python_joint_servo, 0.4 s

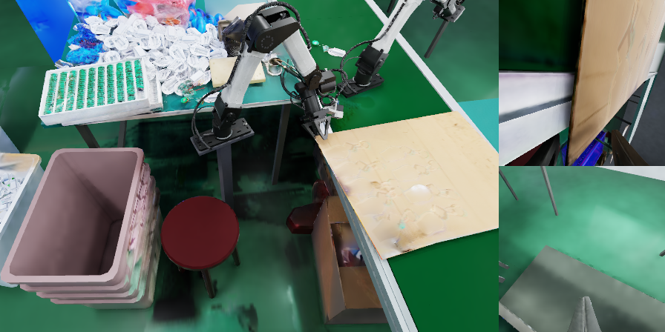R joints -81 116 78 5 -1 0, 97 -868 127, 15 -82 -55, -98 -18 -1, 0. L joints -96 113 56 -29 51 -5, -163 6 18, -77 4 -63, -63 2 78, 49. Camera -664 572 818, 51 -29 -81, -47 -88 2
right.servo_j([-1.407, 2.026, 1.355, 0.086, -0.014, 0.005])
right.gripper.move(0.000)
left.servo_j([-1.678, 1.981, 0.976, -0.504, 0.889, -0.094])
left.gripper.move(0.049)

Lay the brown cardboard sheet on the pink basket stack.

right.servo_j([-1.407, 2.021, 1.355, 0.084, -0.014, 0.005])
left.servo_j([-1.676, 1.995, 0.949, -0.456, 0.889, -0.118])
left.gripper.move(0.028)
